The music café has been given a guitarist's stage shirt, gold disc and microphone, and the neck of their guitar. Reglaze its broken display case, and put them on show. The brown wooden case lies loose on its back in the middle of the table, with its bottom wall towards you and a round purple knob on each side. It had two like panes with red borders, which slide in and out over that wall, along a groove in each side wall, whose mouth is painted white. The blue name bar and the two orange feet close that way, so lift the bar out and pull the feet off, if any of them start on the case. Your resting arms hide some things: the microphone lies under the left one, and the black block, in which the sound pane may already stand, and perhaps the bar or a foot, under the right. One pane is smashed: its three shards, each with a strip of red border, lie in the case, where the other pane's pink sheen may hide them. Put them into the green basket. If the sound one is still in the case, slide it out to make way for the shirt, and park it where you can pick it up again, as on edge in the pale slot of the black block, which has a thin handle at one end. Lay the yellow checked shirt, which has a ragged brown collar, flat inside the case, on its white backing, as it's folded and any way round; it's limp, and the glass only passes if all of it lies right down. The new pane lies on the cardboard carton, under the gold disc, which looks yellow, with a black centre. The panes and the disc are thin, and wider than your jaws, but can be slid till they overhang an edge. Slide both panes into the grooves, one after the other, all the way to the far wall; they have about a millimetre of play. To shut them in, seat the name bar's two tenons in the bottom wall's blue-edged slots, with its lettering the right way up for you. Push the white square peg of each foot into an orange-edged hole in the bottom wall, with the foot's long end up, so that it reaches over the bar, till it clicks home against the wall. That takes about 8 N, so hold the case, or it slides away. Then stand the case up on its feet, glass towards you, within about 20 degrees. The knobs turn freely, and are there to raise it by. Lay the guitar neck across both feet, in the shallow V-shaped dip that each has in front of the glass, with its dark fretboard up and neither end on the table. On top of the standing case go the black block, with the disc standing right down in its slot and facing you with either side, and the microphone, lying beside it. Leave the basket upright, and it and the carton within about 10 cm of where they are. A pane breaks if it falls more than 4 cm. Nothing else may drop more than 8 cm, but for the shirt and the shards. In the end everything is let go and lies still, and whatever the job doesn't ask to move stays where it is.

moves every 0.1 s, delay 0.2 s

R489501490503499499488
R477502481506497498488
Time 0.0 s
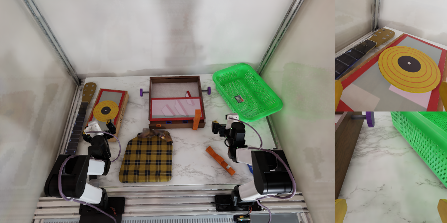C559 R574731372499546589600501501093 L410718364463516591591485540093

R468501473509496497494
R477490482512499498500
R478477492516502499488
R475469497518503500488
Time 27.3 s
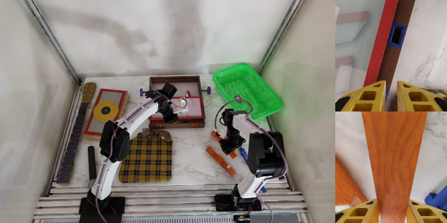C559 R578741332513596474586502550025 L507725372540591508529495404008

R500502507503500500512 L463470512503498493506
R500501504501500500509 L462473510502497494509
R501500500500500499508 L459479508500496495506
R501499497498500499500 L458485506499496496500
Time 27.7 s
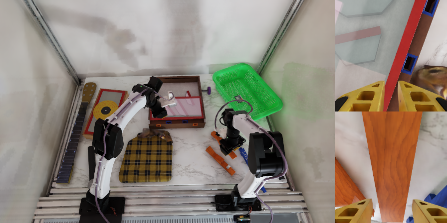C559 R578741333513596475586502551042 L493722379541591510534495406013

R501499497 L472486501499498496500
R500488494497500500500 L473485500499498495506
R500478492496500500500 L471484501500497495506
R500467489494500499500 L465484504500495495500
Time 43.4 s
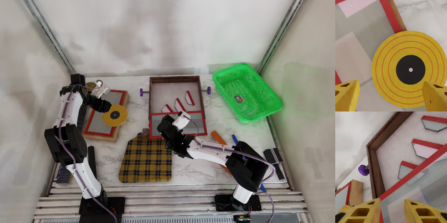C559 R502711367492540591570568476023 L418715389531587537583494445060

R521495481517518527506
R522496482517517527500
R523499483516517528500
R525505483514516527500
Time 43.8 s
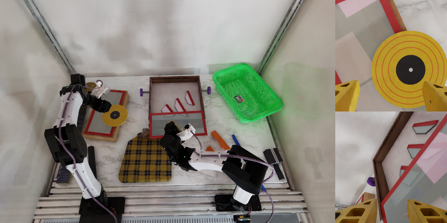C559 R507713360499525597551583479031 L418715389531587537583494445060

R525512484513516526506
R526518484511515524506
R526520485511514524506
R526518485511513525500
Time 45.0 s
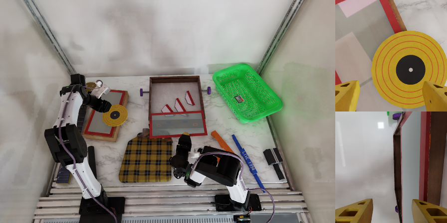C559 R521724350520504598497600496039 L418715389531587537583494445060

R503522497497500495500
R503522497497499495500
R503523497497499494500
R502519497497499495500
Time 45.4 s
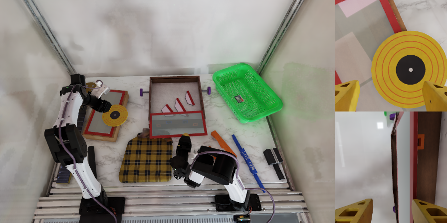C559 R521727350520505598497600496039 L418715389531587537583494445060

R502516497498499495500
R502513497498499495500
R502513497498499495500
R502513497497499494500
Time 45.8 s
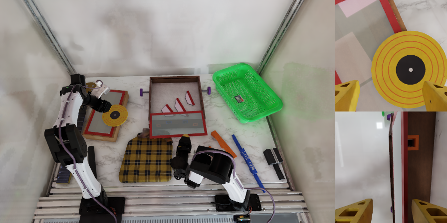C559 R521729350520505598497600496039 L418715389531587537583494445060

R502513497497499493500
R502512497497499494500
R502509498498500495500
R501505499498500497500
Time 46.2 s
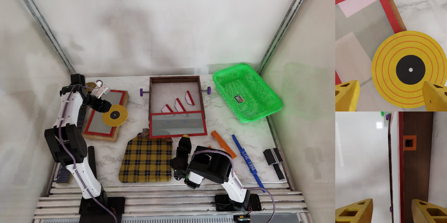C559 R522731350519505598499600495039 L418715389531587537583494445060

R500503500
hold
hold
hold
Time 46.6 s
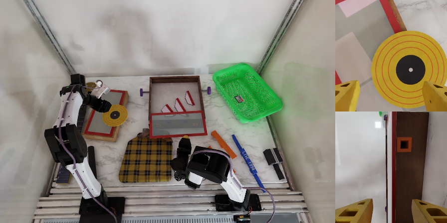C559 R522732349519506598502600493039 L418715389531587537583494445060

hold
R499498500
R499497501
R499496501
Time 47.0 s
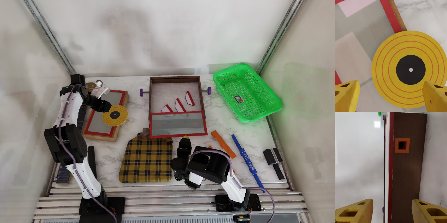C559 R522733349520507598504600492039 L418715389531587537583494445060

R499496501
R499496501
R499496501
R499496501
R499497501
R499498501
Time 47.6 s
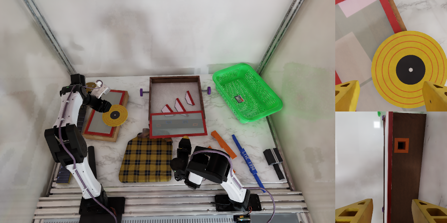C559 R522733349520507598503600492039 L418715389531587537583494445060

hold
hold
R496499513501498500500
R494499523501497500500
R492499525501496501500
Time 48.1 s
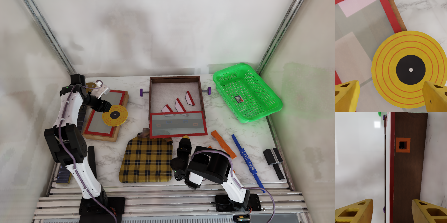C559 R522732349519507598503600493039 L418715389531587537583494445060

R495503525500497499500
R496508520499497497500
R497510519499497497500
R498511516498498497500
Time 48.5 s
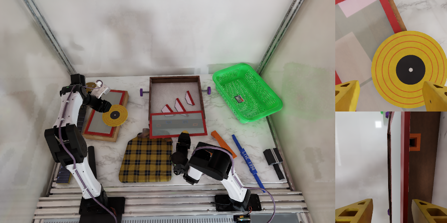C559 R521730357519506598500600494039 L418715389531587537583494445060

R498510513499498497500
R498509512499498497500
R499511512499499497500
R499510512499499497500
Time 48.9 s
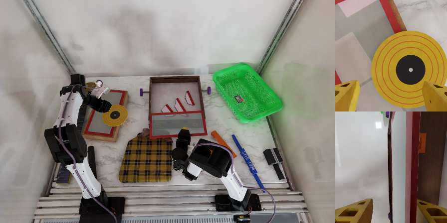C559 R521730360520506598500600494039 L418715389531587537583494445060

R499510512
R499510509499499497500
R499511506498498497500
R498511504498498497500
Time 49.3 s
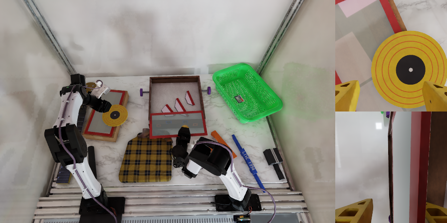C559 R522729363521505598499600495039 L418715389531587537583494445060

R498511503498498497500
R499511503498499497500
R499511503498499497500
R499510503498499497500
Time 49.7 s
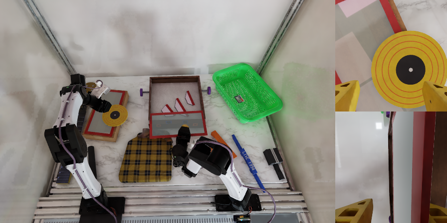C559 R521730364520505598499600495039 L418715389531587537583494445060

R499508502
R499504501
hold
hold
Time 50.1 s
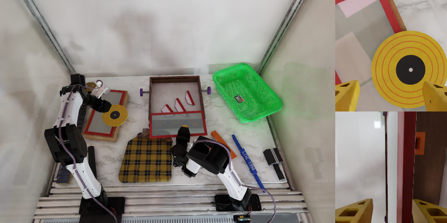C559 R521732365520506598501600493039 L418715389531587537583494445060

hold
hold
R501500500500500500468
R501500500500500500468
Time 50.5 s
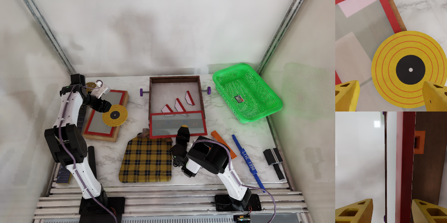C559 R521732365519507598502600493039 L418715389531587537583494445060

R501500500500500500484
hold
hold
hold
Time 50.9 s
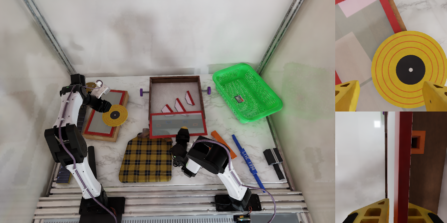C559 R521732365519506598502600493006 L418715389531587537583494445060

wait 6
R502500499501501500500
R503499494
R504499488501502501500
R504500480
R505500474
R505499476500503500500
R505500476500503499500
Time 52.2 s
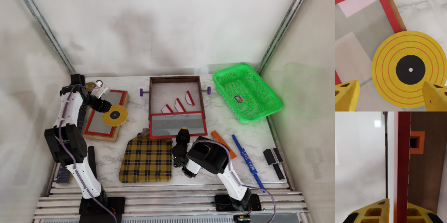C559 R521732363519506598501600494005 L418715389531587537583494445060

R504500478499503499500
R504500477499502498500
R504499482
R504499484
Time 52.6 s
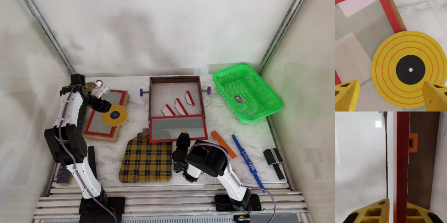C559 R521732357519505598501600494005 L418715389531587537583494445060

R503499485
R503499483
R502498483499501499500
R502498483
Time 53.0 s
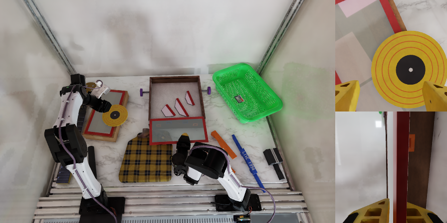C559 R521732354519505598500600495005 L418715389531587537583494445060

R502498485
R502498488
R503498491
R503498493
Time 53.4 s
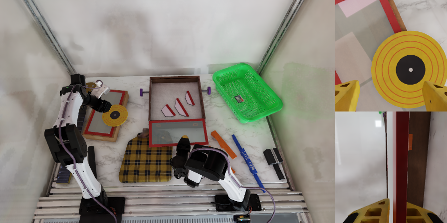C559 R521732352518505598500600494005 L418715389531587537583494445060

R503498493
R503498493
R503498494
R502499496
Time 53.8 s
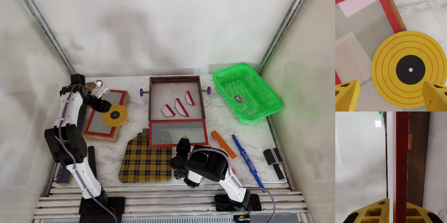C559 R521732351518506598501600494005 L418715389531587537583494445060

R502499498
hold
hold
hold
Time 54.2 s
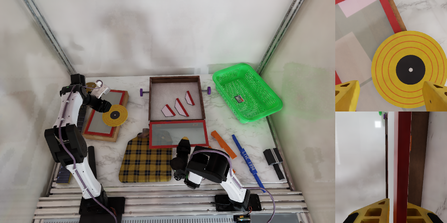C559 R521732350519506598501600494005 L418715389531587537583494445060

R501500500500500500496
R501500500
R501505500498500496500
R501511500497499494500
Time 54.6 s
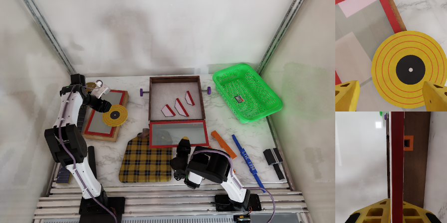C559 R521730350520505598500600495002 L418715389531587537583494445060

R501491500497498495500
R500471500498497496500
R498454505496493494500
R492443512496490494500
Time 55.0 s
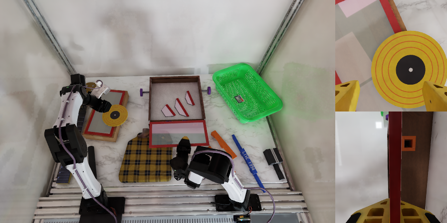C559 R523728349520507598504600492001 L418715389531587537583494445060

R487442516495486495500
R486448518493485493500
R484461517490482490500
R481469515488480489500
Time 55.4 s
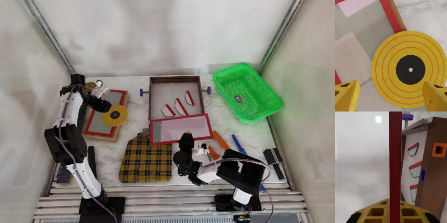C559 R524714351515510598511599489001 L418715389531587537583494445060

R487474514486479487500
R492475515485480486500
R501467517486482488500
R507459518487484491500
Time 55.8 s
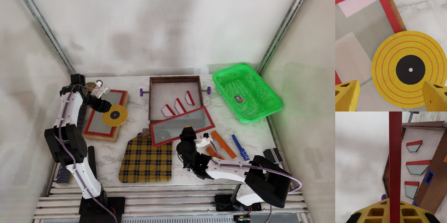C559 R524708354504523597530592477001 L418715389531587537583494445060

R516450519490486493500
R523443519492488494500
R532440515492489493500
R538439511492489492500
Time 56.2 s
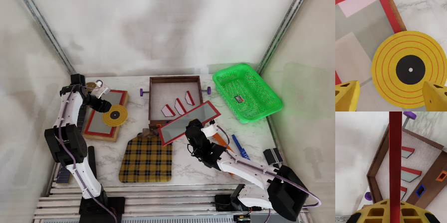C559 R533702359501540591546581464001 L418715389531587537583494445060

R536445503492488493500
R531453497492487494500
R526459493492486494500
R513465496497487498500
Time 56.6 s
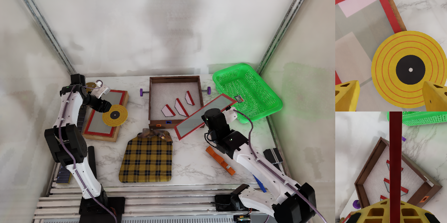C559 R549690362504554584557568454001 L418715389531587537583494445060

R514462494499487498500
R516459493500487498500
R524452492500488498500
R517452497504490500500
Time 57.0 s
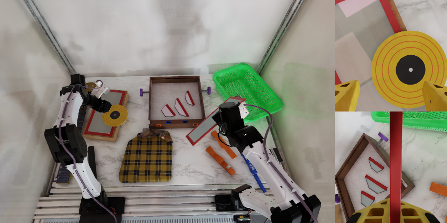C559 R559689357504567574566554448001 L418715389531587537583494445060

R516456493503488499500
R517460490501487498500
R524459488500486496500
R516461495504488497500
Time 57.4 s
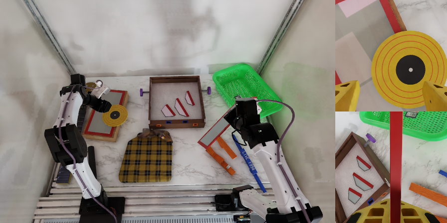C559 R570684353505574567571545445001 L418715389531587537583494445060

R514467495502485496500
R517472493499484495500
R521471494499484495500
R526474496499482494500
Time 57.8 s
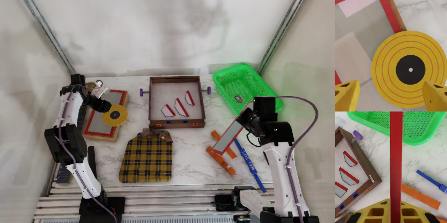C559 R580680346506580560577535446001 L418715389531587537583494445060

R526480497497478493500
R520482502499480494500
R521487506500478494500
R524491508500476494500
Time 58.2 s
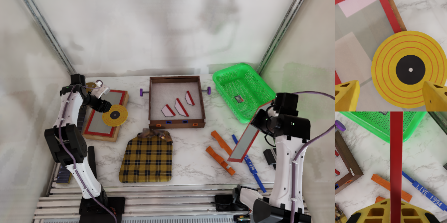C559 R592678340507587549583522449001 L418715389531587537583494445060

R522490511502479495500
R526494514502479494500
R527498515502477494500
R526497516503479494500
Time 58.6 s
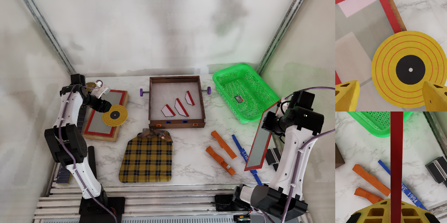C559 R601682338504593538592512462001 L418715389531587537583494445060

R530502516503479494500
R530505517503478495500
R531505517503480495500
R532510517503480496500
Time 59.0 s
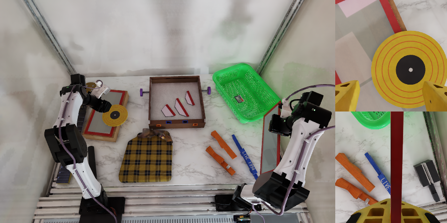C559 R610688337501596529597506478001 L418715389531587537583494445060

R532512517503479495500
R534513517504480495500
R536517518504479494500
R537518520505480493500
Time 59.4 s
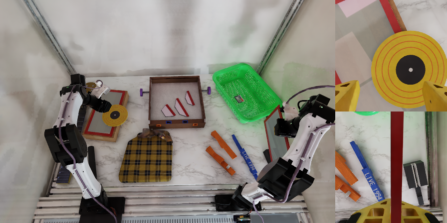C559 R617695336497598521600505492001 L418715389531587537583494445060

R537518521506482491500
R532514520506485492500
R525514518506491494500
R519514517507495496500
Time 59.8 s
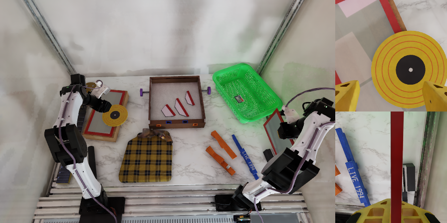C559 R624702337495598517599504509001 L418715389531587537583494445060

R515514515507498497500
R514509515508499497500
R514505516508500497500
R513504516508500497500
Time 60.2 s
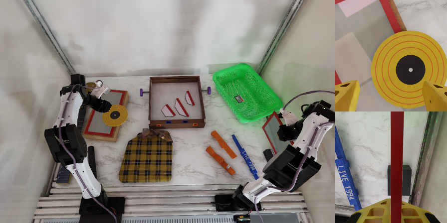C559 R626708336494599514599504516001 L418715389531587537583494445060

R512505515508501497500
R511506514507501498500
R511505514508501498500
R511503515508501497500
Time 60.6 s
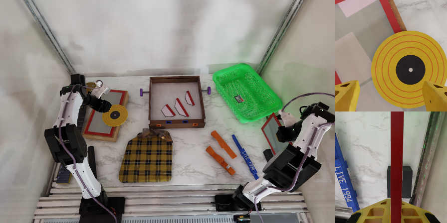C559 R626710337494599514599504516001 L418715389531587537583494445060

R512501515508501497500
R512497516508501497500
R512495516509501497500
R512495515508501497500
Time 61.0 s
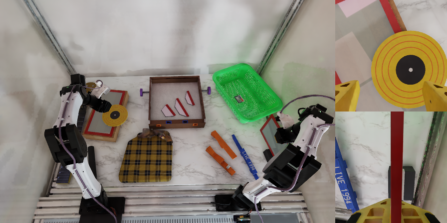C559 R626713336494599514599504516001 L418715389531587537583494445060

R512495515508501497500
R512495515508501497500
R511495514508501497500
R508496513507500498500
R504496511505500499500
R501497507504500500500
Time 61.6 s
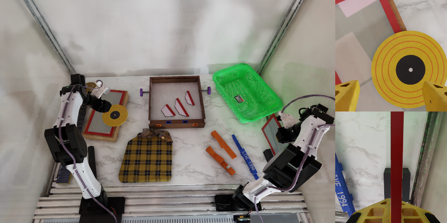C559 R628712338496598517599501515001 L418715389531587537583494445060

R500497505
R500497503
R500498502
hold
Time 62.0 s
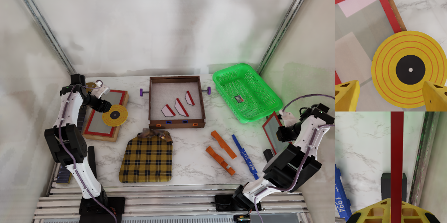C559 R629712340496598520599501515001 L418715389531587537583494445060

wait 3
R501502500
R502504501
R501506500
R501508499
R500507499
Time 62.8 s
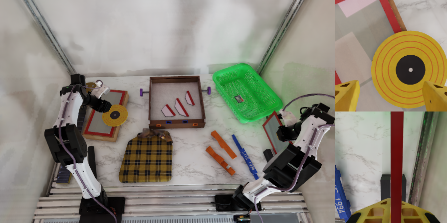C559 R629712340496598521599501515001 L418715389531587537583494445060

R499507497
R497508496
R497508496
R497508496
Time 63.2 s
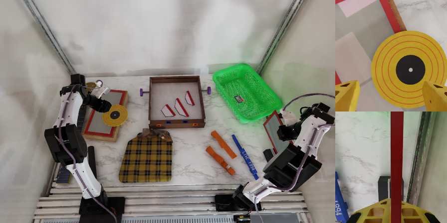C559 R630712341497597522599499515001 L418715389531587537583494445060

R496508495
R497507495
R497505496
R499501498
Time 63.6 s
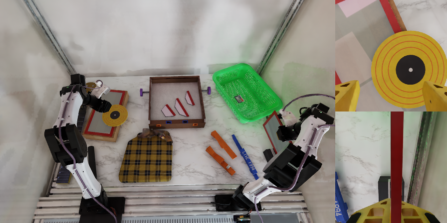C559 R629713341497598522599500515001 L418715389531587537583494445060

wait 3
R501502500
R502505501
R502505501
R501507501
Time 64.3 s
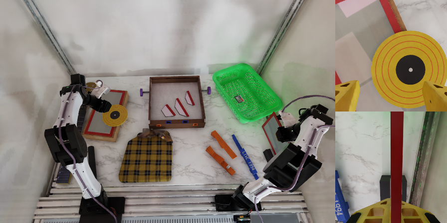C559 R629714340496598521599501515001 L418715389531587537583494445060

R500508500
R500508499
R500508499
R500508500
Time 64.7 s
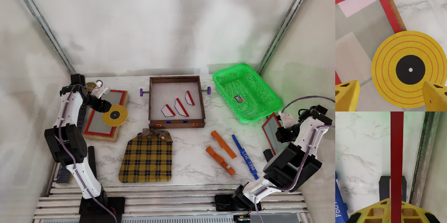C559 R629715340496598521599500515001 L418715389531587537583494445060

R500508500
R500508500
R500508500
R500508500
R500508500
R500508500
R497497497497499502500
R494486494496499503500
R497480496497499502500
R500476500499499500500
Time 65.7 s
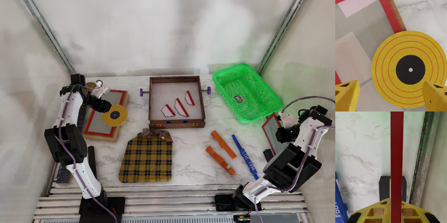C559 R629715340496598522599500515001 L418715389531587537583494445060

R503485502500499499500
R503495502500499500500
R502505501
R502510501
